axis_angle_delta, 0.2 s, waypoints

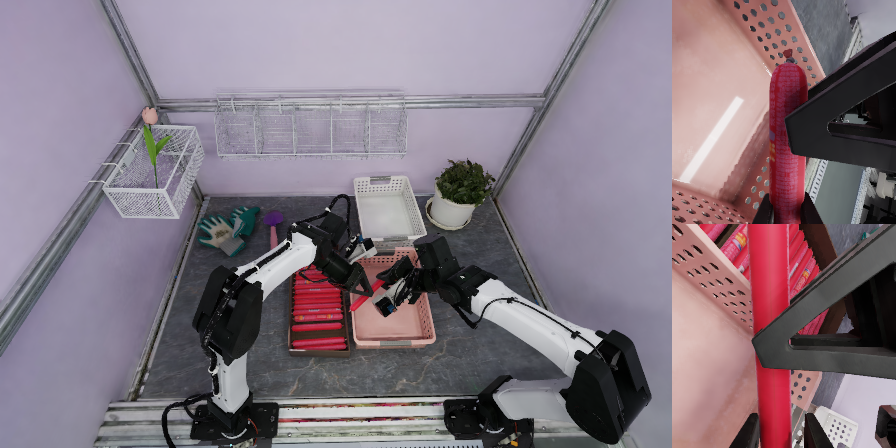R 287 -63 153, 38 62 -68, 52 47 72, 28. L 258 -21 146, -30 -73 -61, -51 -42 75, 15. Camera -113 67 870, 64 -1 -77, -2 -100 0

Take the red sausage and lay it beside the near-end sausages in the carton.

right position: -1.1 -1.6 0.7; rotation: -0.19 0.83 -0.53 7.8; gripper: 2.7
left position: -1.1 3.0 -1.3; rotation: 0.43 -0.70 -0.58 7.9; gripper: 1.0
